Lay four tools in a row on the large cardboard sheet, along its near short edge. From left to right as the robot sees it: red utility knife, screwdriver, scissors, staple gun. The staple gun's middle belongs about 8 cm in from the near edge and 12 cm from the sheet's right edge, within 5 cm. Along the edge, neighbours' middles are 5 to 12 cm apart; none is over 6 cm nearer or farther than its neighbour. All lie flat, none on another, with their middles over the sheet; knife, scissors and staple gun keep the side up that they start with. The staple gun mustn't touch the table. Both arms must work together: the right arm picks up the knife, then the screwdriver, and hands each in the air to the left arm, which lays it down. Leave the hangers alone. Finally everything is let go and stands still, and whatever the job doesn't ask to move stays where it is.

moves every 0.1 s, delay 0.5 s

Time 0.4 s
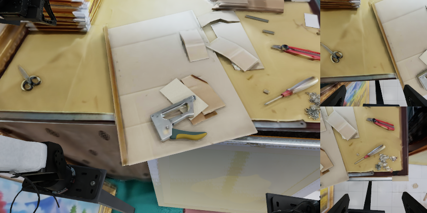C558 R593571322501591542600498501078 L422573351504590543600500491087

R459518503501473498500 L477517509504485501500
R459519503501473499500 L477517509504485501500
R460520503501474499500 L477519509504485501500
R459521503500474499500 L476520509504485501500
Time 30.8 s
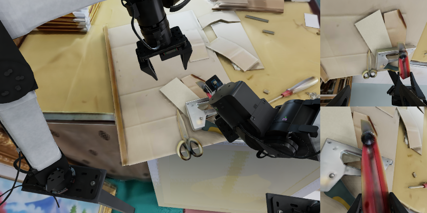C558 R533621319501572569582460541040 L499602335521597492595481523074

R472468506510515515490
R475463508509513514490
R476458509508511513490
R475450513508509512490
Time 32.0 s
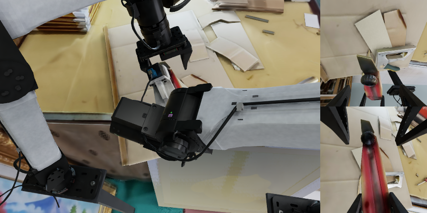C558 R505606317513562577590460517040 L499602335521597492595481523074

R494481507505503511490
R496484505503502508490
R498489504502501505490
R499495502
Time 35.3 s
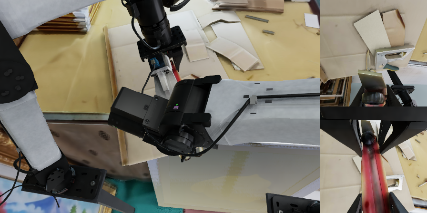C558 R503601319510560579594467513040 L500601335522597492595480523030

R501502500 L499500498
R501502500 L499500498
R501502500 L499500498
R501502500 L499500498
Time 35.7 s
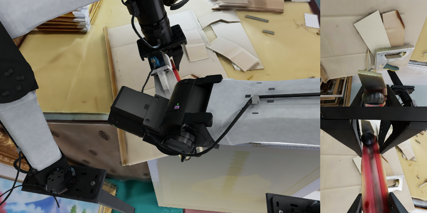C558 R503600319509560580594468513040 L499601335522597492595480523030

R501502500 L499501498
R501502500 L499501498
R501502500 L498501499
R501502500 L498501498
R501502500 L499501498
R500502500 L499501498
L499501498
L499501499
L499500498
L499501499
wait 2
L499501498
hold
R500502500500500500525
R500502500500500499525
R500501500500500500523
R497497500 L505500506503501498490
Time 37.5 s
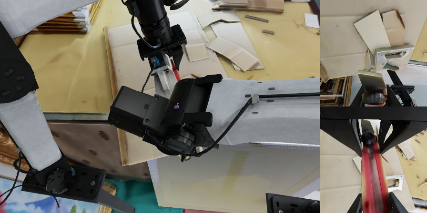C558 R503600319510560579594468513040 L500601335522597492595480523030

R495493500502499505500 L507499509505502496490
R495493500502499504500 L507499509505502496490
R496493500502499504500 L507499509505502497490
R495486491502499504500 L507498507505502497490
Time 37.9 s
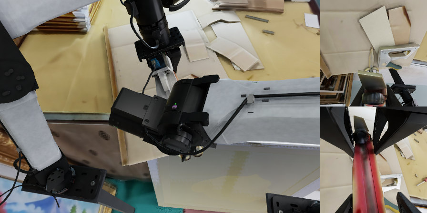C558 R505603319513561578592464513064 L497601332518598488596485525030

R495481483502500503500 L505498506504501498490
R504479479501504504500 L502498504503501498490
R512478478501508504500 L500498502
R529486490501513505500 L493505497499500501490
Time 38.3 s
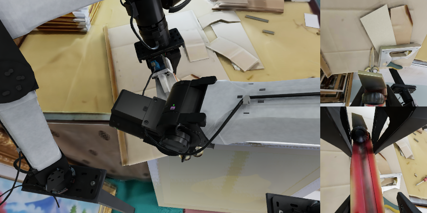C558 R505603319513561578592464513064 L498601333519597489595484525030

R540493501501516505500 L485511492497500502490
R545500508501518505500 L477519486495500503490
R548507512500519504500 L473521484494501503490
R546511514500519504500 L472521485494500502490
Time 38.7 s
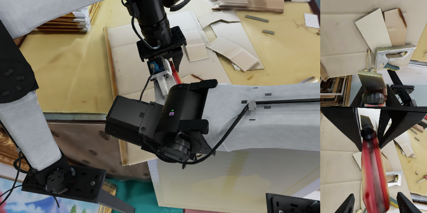C558 R504600314511561578594468511064 L499601335522597491595481524030

R544512513500518505500 L473521486494500502490
R541512512499517506500 L475522485494500501490
R539512513499517508500 L475523484494501501490
R536513513499517509486 L476524485493501501490
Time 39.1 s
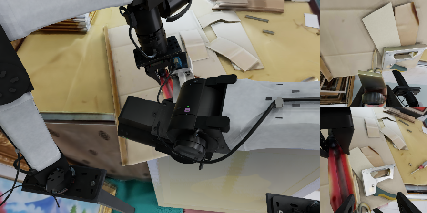C558 R516599315520562576596474496064 L493608330517598486596487523030

R536514513499516508486 L477525485493501501490
R535515512499516508492 L479527486493500501490
R534515513499516508500 L479528486493500501490
R534515513499516508500 L482529488493500501490
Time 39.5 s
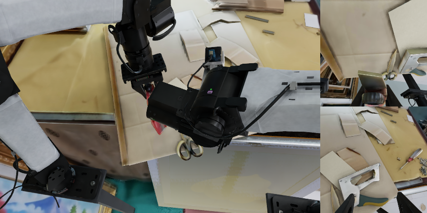C558 R531603320533563570595477477064 L484616325512597480597493523030

R533515514499515509500 L485530490493500501490
R534515513499515509500 L490528492494500500490
R533515514499515508500 L493528493495500500490
R532515514499514508500 L495525494496499500490
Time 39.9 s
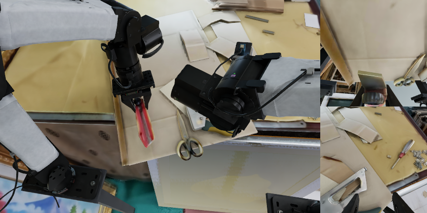C558 R544608324541566563590482459050 L475626320507596473597499523030

R532516514499514507500 L496521495496499500490
R532519513498514507500 L497514496496499500490
R532520514498513507500 L498508496496499501490
R531523514497513507500 L497505495496498501490
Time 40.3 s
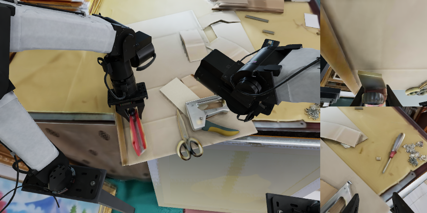C558 R558612329548569554581488443050 L471634318507595470598500522030

R530525514496512506500 L497504493495498502490
R518520510496508504500 L496504493495498502490
R515518509497506504500 L496504492494498502490
R513515510498506505500 L496503493495498502490
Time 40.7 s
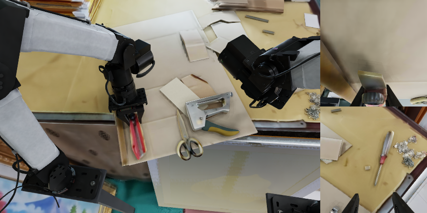C558 R570616333552572545569495428050 L471638319507595471598499521030

R514515511498506505500 L496502494496499502490
R512513509498505504500 L497500495497499501490
R508511509498503503500 L497499496
R505508510499502503500 L498500497
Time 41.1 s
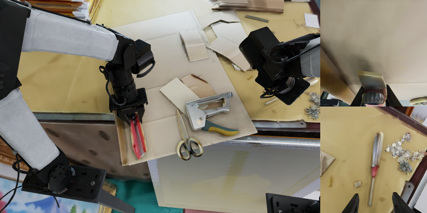C558 R580621336555575536558496419050 L471639319507595470598499521030

R505508510499502503500 L499500498
R505507510499502503500
R504506510499502502500
R504506510499502502500
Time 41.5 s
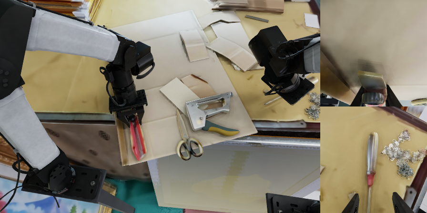C558 R585625337555577531552497415050 L470639317507594467598500522030

R504506510499502502500
R502505508
R500504507
R497503506
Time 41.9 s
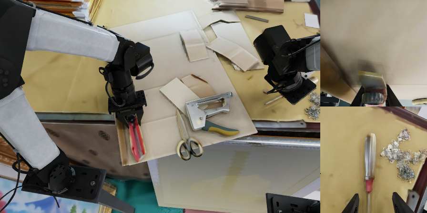C558 R588627338555578529548498412050 L470639317507594466597501522030

R497502506
R497502506
R497502506
R498502504
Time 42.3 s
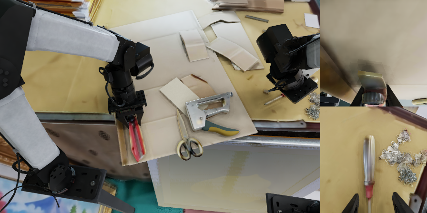C558 R590628339555579527546498411050 L470639317507594466597501522030

R499502501
hold
hold
hold
hold
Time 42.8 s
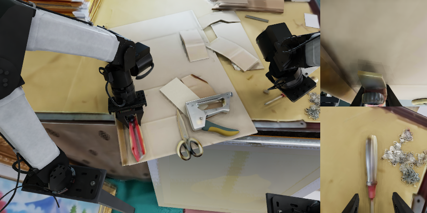C558 R589628341554579527546499411050 L470639317507594466597501523030

hold
R504507505 L500500501500500500515
R507515509 L500500501500500500515
R513522511500501500500 L500490501500500500514
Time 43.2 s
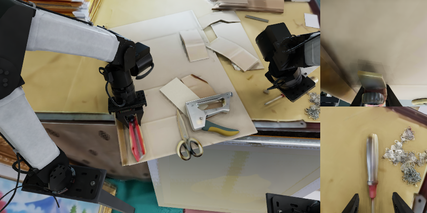C558 R589628340554580527547498412050 L470639317507594466597501523030

R516525513 L500480501
R515522512 L501466502
R512520510 L503455504503500498500
R508517506 L506450506506500496500
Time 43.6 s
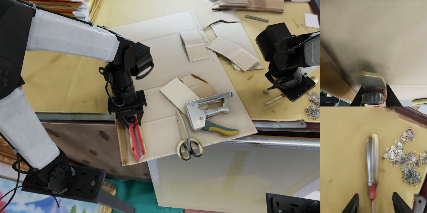C558 R590630341554580526547497412050 L470639317507594466597501523043

R506516503 L507450506508500496500
R504511500 L512454508508499496530
R502508498 L516457511508499496530
R500506496 L522462515509499496516
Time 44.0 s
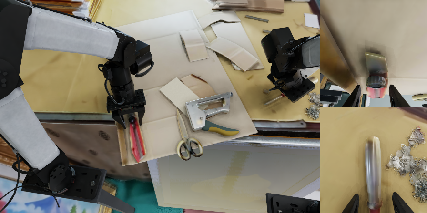C558 R596637345555580525545497411050 L470634317506594465597502523044

R500506495 L525464517509499496500
R500507494 L527468520510498496500
R500507494 L528472521509498496500
R500506494 L519483516506498498500
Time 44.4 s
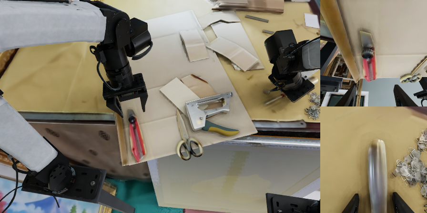C558 R597639347554580527546499411050 L474620320511595472597496523073

R500505494498500500460 L517487516506499499500
R499505493497500501460 L516488515506499499500
R499505493496500501468 L518486517507499498500
R499505492496500501478 L516488516507499498500
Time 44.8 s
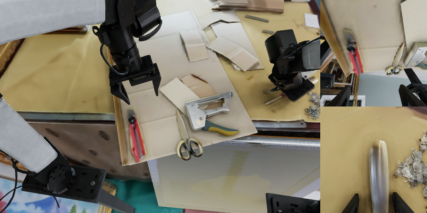C558 R597639347554579528546500411050 L483610325517597480596488523073

R499504493496500501478 L513490514506499499500
R500503493496500500478 L511491513506499499500
R499503493496500501490 L511491513506500499500
R499502493496500500490 L510491512506500499500
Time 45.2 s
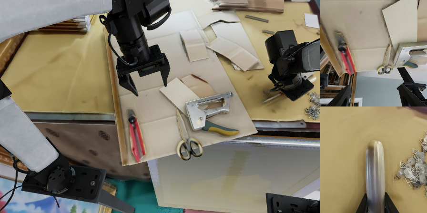C558 R597639348554579529546501411024 L488606328519597483596485524073

R500502493496500500490 L510492512505500499500
R500501493496500500490 L510493512505500499500
R500500493496500500490 L510493512505500499500
R499500493496500501490 L508494510505500499500
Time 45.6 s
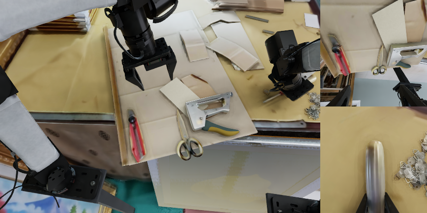C558 R597639348554579529546501411024 L491604330520597486596484524073

R500501493496500501490 L506495509505500499500
R499501493496500500490 L505496508505500499500
R499501493496500500490 L504496508505500499500
R500501493496500500490 L504496508505500499500
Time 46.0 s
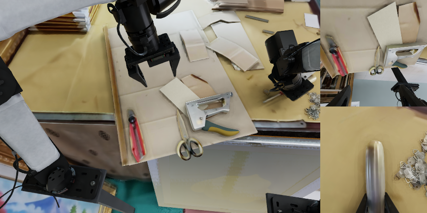C558 R597639348554579529546501411024 L493603331521597487595483524073

R500501493496500501490 L504496508504500499500
R499501493496500501490 L505496508504500499500
R499501493496500500490 L505496507504500498500
R499500493497500500490 L503499505
R500501493496500500490 L501501502
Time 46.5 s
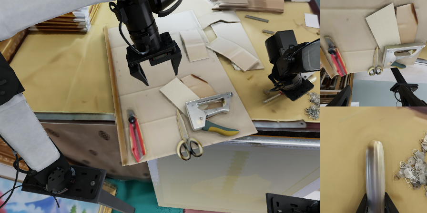C558 R597639348554579529546501411024 L493603331520597488595483524073

R499501493496500501490
R499501493496500501490
R499501493496500500490
R500501493496500500490 L499501498
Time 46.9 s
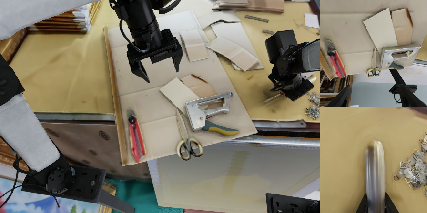C558 R597639348554579529546501411024 L494601333522597491595481524073

R500501493496500501490 L499501498
R499501493496500501490 L499501498
R499501493496500500490 L499501498
R500501493496500500490
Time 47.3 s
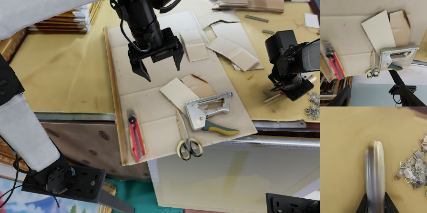C558 R597639348554579529546501411024 L495602334522597492595480524073

R500501493496500501490
R500501493496500501490
R499501493496500500490
R499490494496500500490
R498480496496500501490
R497467498
R496454504500499500490
R494442512505494499490
R493432519510489497490
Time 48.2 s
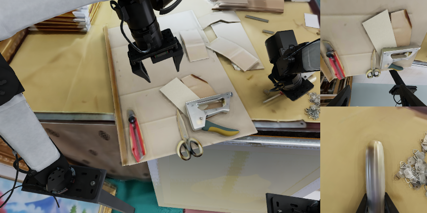C558 R597639348555579529546501411024 L494602334522597492595481524074

R488430521513486496490
R481432520513484495490
R472440516512482495490
R467446512512482495490
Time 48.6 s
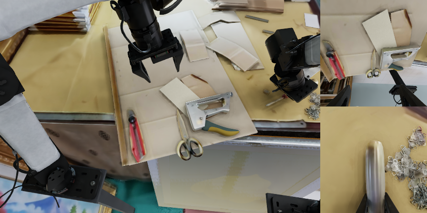C558 R597635343553583519547490412024 L494602333522597492595481524074

R464454508513483495490
R462461504513484496490
R463470499512485495490
R464474498512485495490
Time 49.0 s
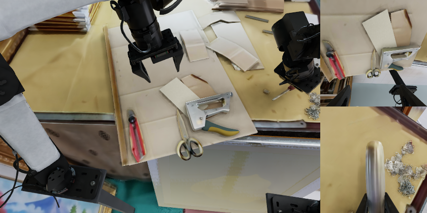C558 R592623343550582529560491420024 L494602333522597492595481524074

R464476499513486495490
R463476500515486496490
R462475502516486497490
R461475503517486498490
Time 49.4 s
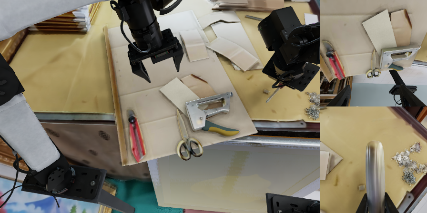C558 R579617340544580540575492434024 L494602333522597492595481524074

R460473505518487499490
R458474505518487500490
R457474505518487500490
R456474504517487501490
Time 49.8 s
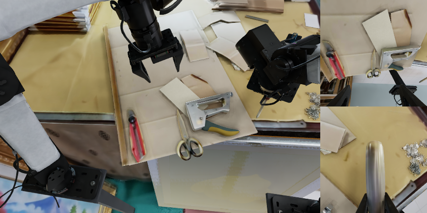C558 R567619334539579546585487449024 L494602333522597492595481524074

R456474504517487502490
R455475504516487502490
R455477503516487502490
R453478502515487502490
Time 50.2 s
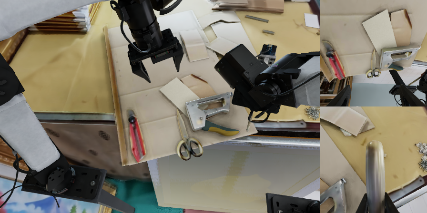C558 R554620329533577555593485466024 L494602333522597492595481524074

R452479502514487502490
R451478502514487503490
R448475504514486504490
R444472505515486506490
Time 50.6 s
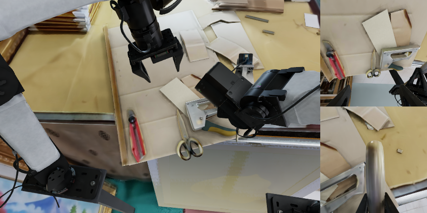C558 R542619325524574562597484482024 L494602333522597492595481524074

R441469506515486507490
R439467506515486507490
R439463507514486507490
R440461507513486507490
